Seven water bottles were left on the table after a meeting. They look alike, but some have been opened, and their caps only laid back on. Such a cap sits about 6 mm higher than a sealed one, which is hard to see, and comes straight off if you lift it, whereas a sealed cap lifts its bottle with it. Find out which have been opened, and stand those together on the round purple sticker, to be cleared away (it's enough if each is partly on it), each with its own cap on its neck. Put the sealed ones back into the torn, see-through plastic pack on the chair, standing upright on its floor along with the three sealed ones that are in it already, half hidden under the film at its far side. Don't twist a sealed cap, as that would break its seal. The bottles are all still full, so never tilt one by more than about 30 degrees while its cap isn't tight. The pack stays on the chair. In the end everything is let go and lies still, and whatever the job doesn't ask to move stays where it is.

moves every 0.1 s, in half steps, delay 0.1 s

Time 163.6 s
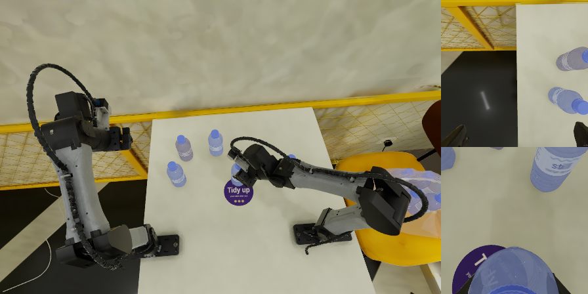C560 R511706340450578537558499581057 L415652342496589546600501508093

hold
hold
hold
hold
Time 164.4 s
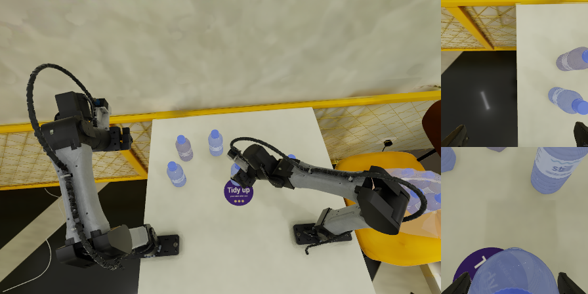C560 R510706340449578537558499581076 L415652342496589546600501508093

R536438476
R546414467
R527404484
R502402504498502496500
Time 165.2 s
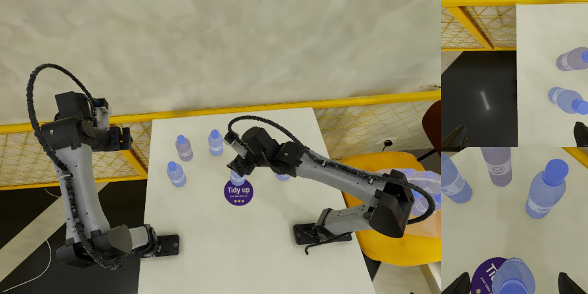C560 R505683345447576539559499581077 L415652342496589546600501508093

R461484608496516495500
R473490596496514495500
R487494567498512496500
R493492550498508496500
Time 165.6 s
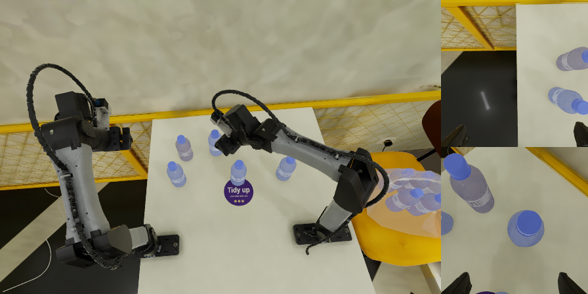C560 R496683363452577542565499576077 L415652342496589546600501508093

R501490524
R506486513
R508486505
R510486504
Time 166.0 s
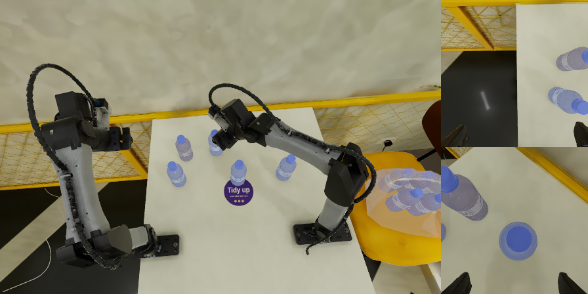C560 R494683367453578542566499575077 L415652342496589546600501508093

R508486505
R508486505
R507488504
R506494501
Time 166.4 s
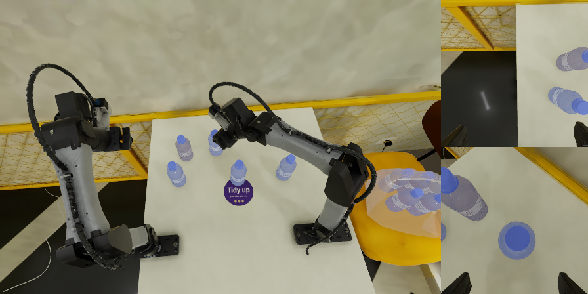C560 R495682367454578542566499575077 L415652342496589546600501508093

R504500500
hold
hold
hold
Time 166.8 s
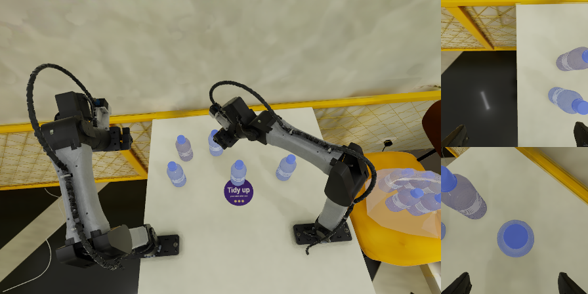C560 R496682367454579542567499575077 L415652342496589546600501508093

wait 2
R489512510501500503494
R480526521501500503494
R464548534502500501488
R454564544502500501488
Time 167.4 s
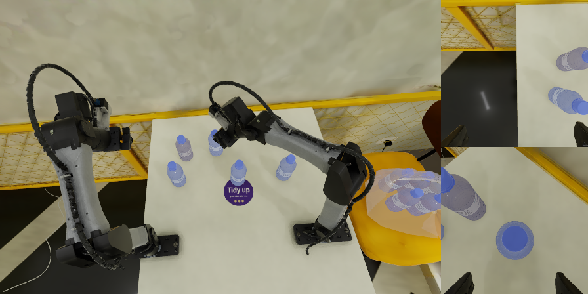C560 R495684369455579542567499574070 L415652342496589546600501508093

R456554541502500504488
R464536532504500505493
R476508523507500507500
R482490517507500507500
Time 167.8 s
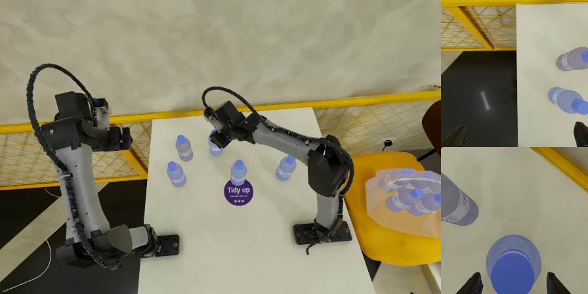C560 R490695373457581540567499574057 L415652342496589546600501508093

R485486512507500507500
R490490508504500505500
R491496506
R492498505
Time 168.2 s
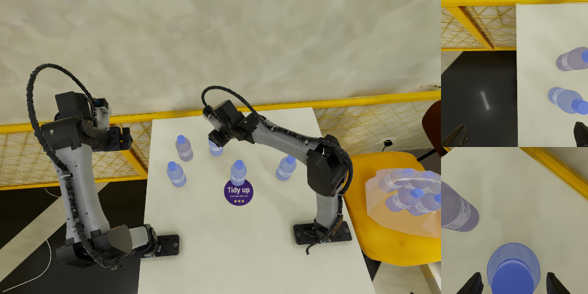C560 R489694374455579541567499574057 L415652342496589546600501508093

R494498506
R496502502
hold
hold
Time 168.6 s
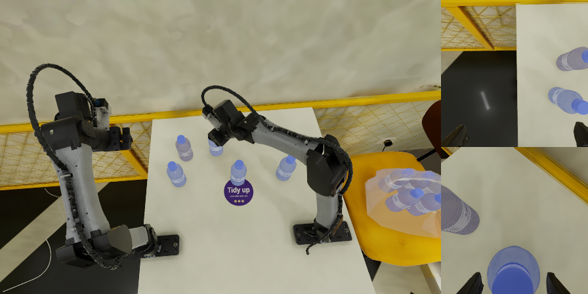C560 R488693375454578542567499574057 L415652342496589546600501508093

hold
R501504498
R501504498
hold
R501502498500500500460
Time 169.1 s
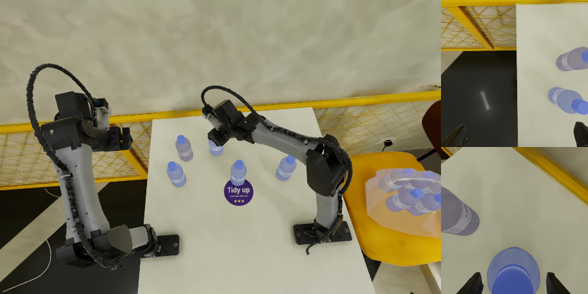C560 R488693375454578542567499574057 L415652342496589546600501508093

R501500498500500500460
R501500498500500500461
R501500498500500500471
R504480498500500500471
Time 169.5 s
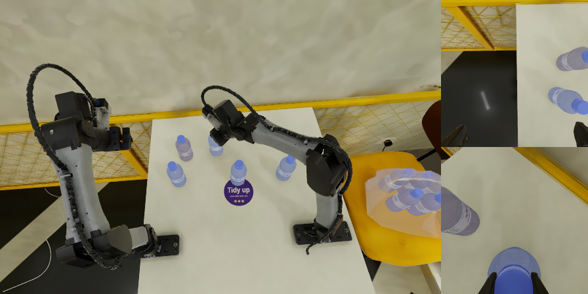C560 R488693375454578542567499574030 L415652342496589546600501508093

R507458497500502500471
R542432498500506500490
R574406499502512501490
R620392500504520505490
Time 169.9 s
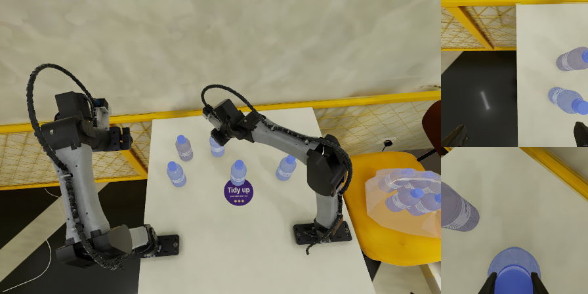C560 R490693374456580540567499574030 L415652342496589546600501508093

R656378496507526507490
R674378488511530509490
R672388485513532510490
R669410478512534507490
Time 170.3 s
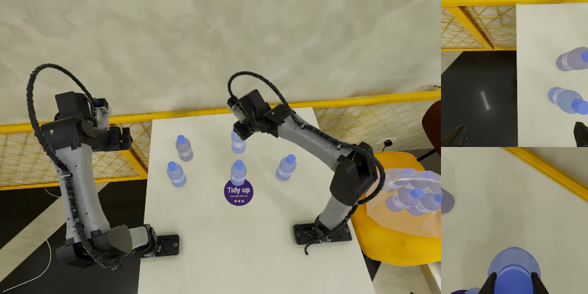C560 R514682374464581545577499563030 L415652342496589546600501508093

R667428474510534506490
R667438470508538505490
R668440468508540505490
R665442462510544504490
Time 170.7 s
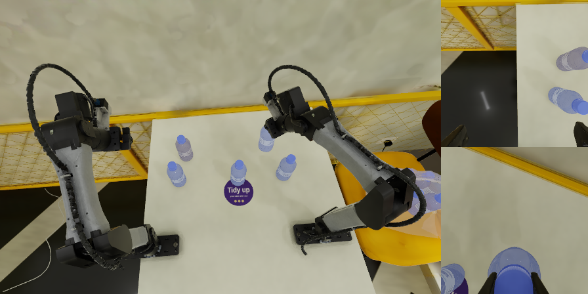C560 R543675371474581552589499546030 L415652342496589546600501508093

R664444456510546504490
R663452446511550502490
R664458442509552501490
R660464432509556501490
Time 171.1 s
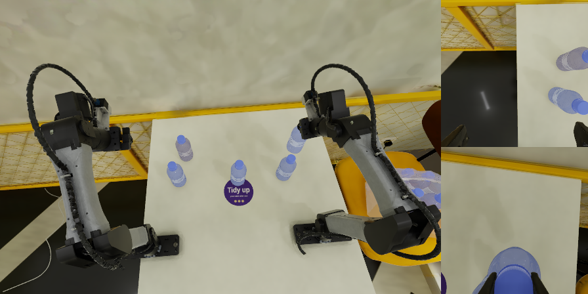C560 R571670365489580559598499519030 L415652342496589546600501508093

R656466427507558500490
R647470415507562500490
R643474407507564500490
R632478394507568497490
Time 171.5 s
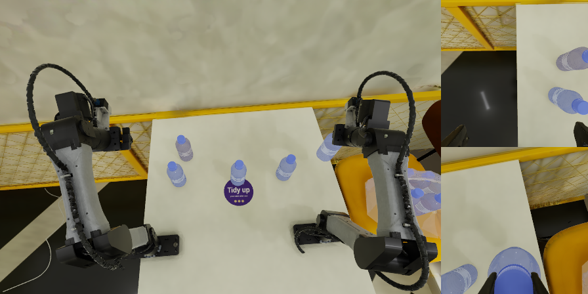C560 R598667354511580559599499483030 L415652342496589546600501508093

R627482386507570497490
R614486380507572497490
R607490378507572497490
R597494379506572494490
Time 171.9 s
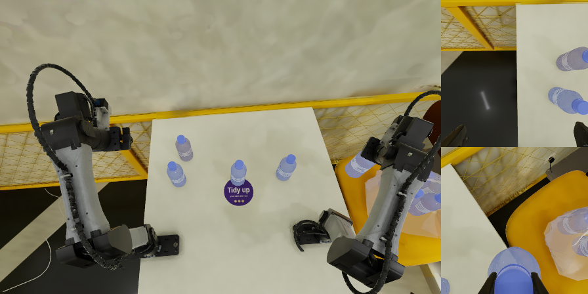C560 R620666336535580549582499443030 L415652342496589546600501508093

R591496380506572494490
R588500381504570493490
R591502380505572492490
R599510383505568489490
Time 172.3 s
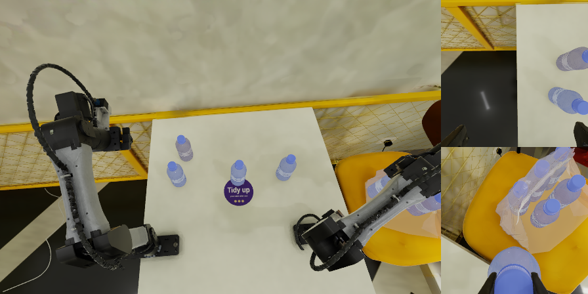C560 R636669314551581528550499413030 L415652342496589546600501508093

R611514386504566486490
R629528411503550483490
R641538432503536480490
R637548477503516476490
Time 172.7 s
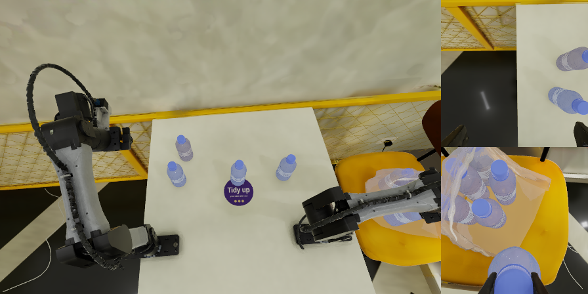C560 R651678295553584507515499401030 L415652342496589546600501508093

R632550507502504473490
R609538525502496471490
R592526527503494469490
R568510523505494470490
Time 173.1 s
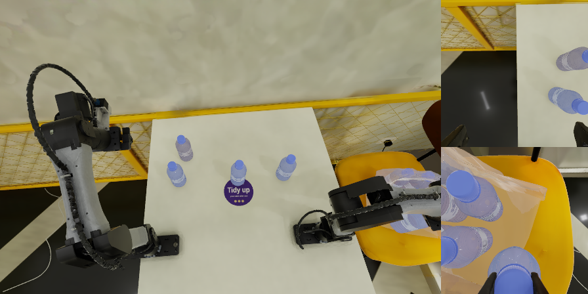C560 R665694294552585505511499401030 L415652342496589546600501508093

R555504518504496472490
R543496515503496476490
R535494512502498478490
R527496510503498480490
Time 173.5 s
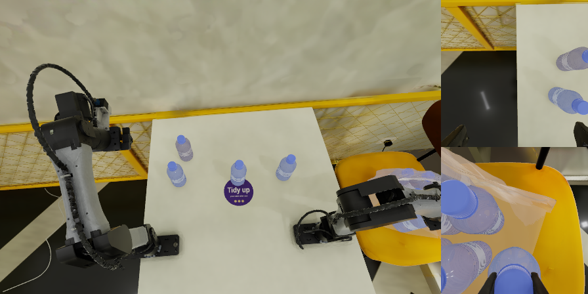C560 R670700295557582506512499401030 L415652342496589546600501508093

R518502509502498485490
R514502508502498489490
R507500507501498494490
R506500506
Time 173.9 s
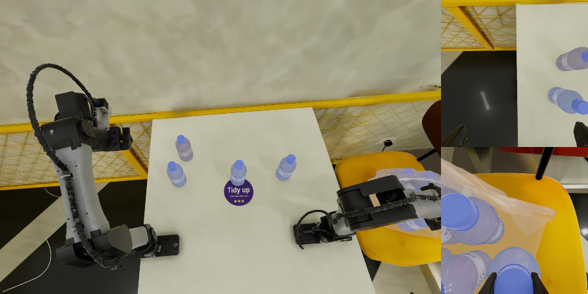C560 R672700296561579506512499401030 L415652342496589546600501508093

R503500507
R503498507
R503498507
R503498507
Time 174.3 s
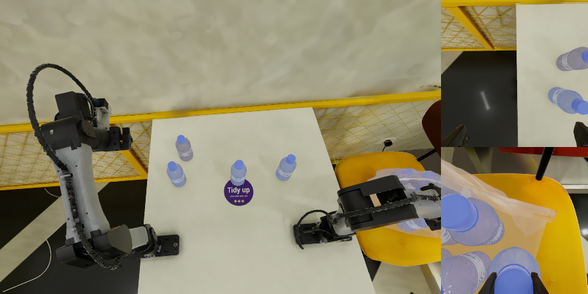C560 R673700296561579506512499401030 L415652342496589546600501508093

R501498506
hold
hold
hold
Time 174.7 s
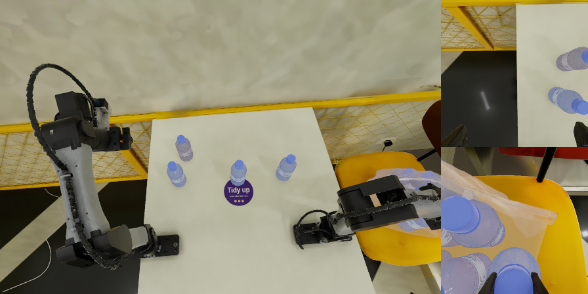C560 R673700296562578506512499401030 L415652342496589546600501508093

hold
R499498502500500500519
R499498502500500500519
R486482500500500500517
R468468494
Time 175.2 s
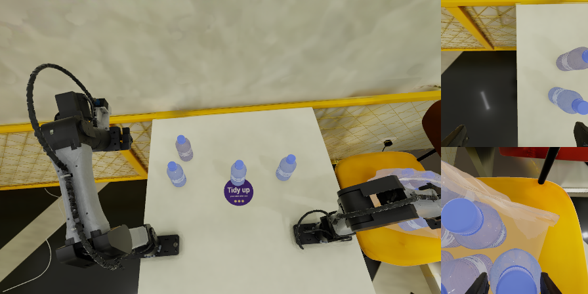C560 R673700297563578507513499401047 L415652342496589546600501508093

R432448512499492502500
R399436529500484504500
R370448558497468508500
R353470573497458512500
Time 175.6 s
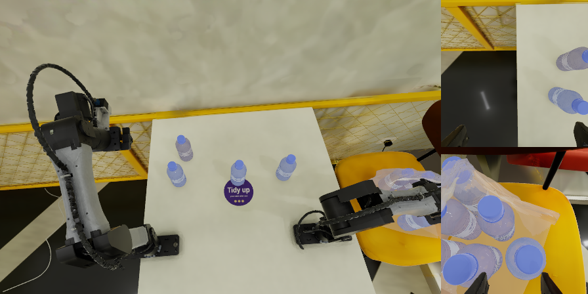C560 R665690301567573512519499402047 L415652342496589546600501508093

R343496581494448517500
R339516581490442520500
R335526572488436519500
R336526563488434516500
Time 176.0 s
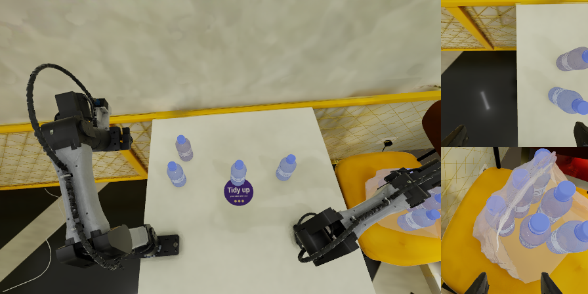C560 R643683318561572533549499413047 L415652342496589546600501508093

R342522545487432513500
R350518534485432512500
R358516520485432509500
R361514512484432507500
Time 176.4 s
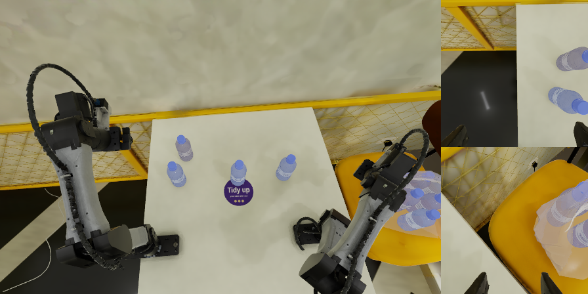C560 R619682330541573555580500440047 L415652342496589546600501508093

R367506502486432503500
R374500495489432503500
R385494485490434501500
R388488480494434499500
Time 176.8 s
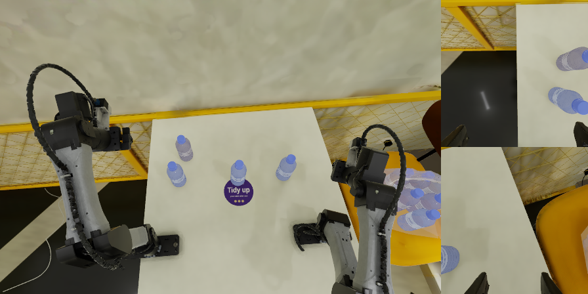C560 R596683333513575564598500480047 L415652342496589546600501508093

R390484472495432497500
R395484468495432497500
R415484466495444497500
R430486466495452497500
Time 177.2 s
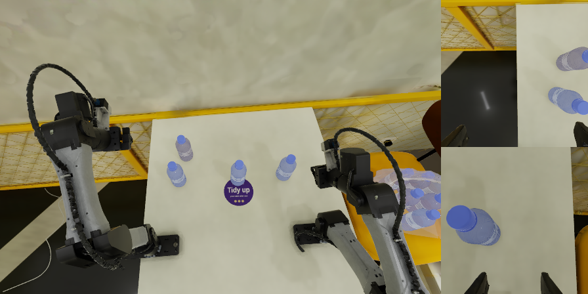C560 R576682331486576564598500521047 L415652342496589546600501508093

R452490470496466495500
R471494475496476495500
R492496486496490495500
R504496490496498495500
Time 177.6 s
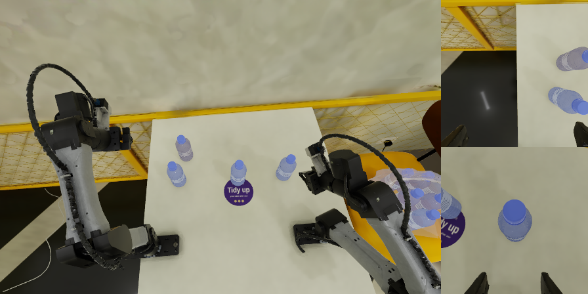C560 R566680328472575560591500542047 L415652342496589546600501508093

R509496494496502495500
R510496492496502495500
R511496493496502495500
R511496493496502495500
R509496494
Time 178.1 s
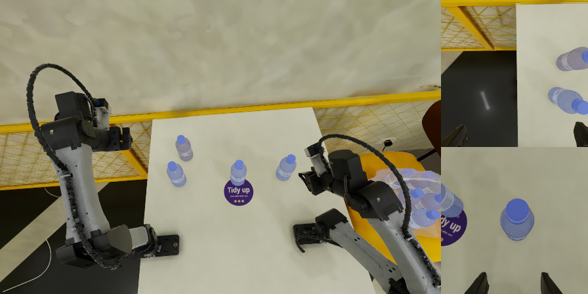C560 R566680327472576559590500543047 L415652342496589546600501508093

R508500495
R506502499
R504502500
hold
